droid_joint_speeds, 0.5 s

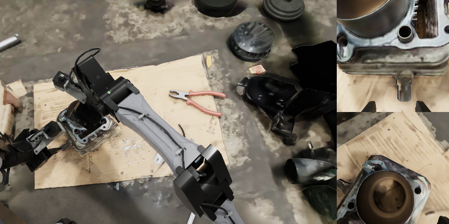R joints 49 134 129 -47 -14 -18, 357 251 149, 19 60 -78, 95 -31 -1, 92. L joints 43 85 49 -44 36 91, 257 346 77, 49 -32 -81, -73 -66 -18, 43. Camera 60 -12 821, 40 3 -91, 8 -100 0

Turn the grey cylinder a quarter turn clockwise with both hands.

[0.00, 0.00, 0.01, 0.00, 0.00, 0.00, 0.00, -0.01, 0.00, -0.01, 0.02, 0.00, -0.01, 0.54]
